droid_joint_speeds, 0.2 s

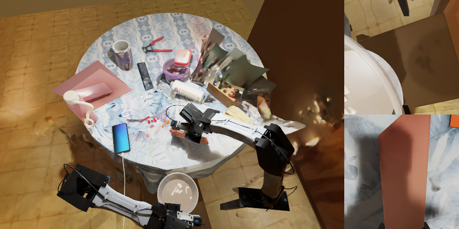R joints 53 114 83 -47 -2 -25, 252 -63 55, 11 18 -98, 97 -22 6, 31. L joints -108 117 76 -31 -15 -15, -94 -32 24, 16 -38 -91, -99 -2 -16, 4. Camera -108 3 924, 48 3 -88, 8 -100 1

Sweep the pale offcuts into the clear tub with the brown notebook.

[-0.30, 0.29, 0.43, -0.23, -0.17, -0.45, 1.00, -0.01, -0.16, 0.28, -0.48, -0.02, 0.00, 1.00]
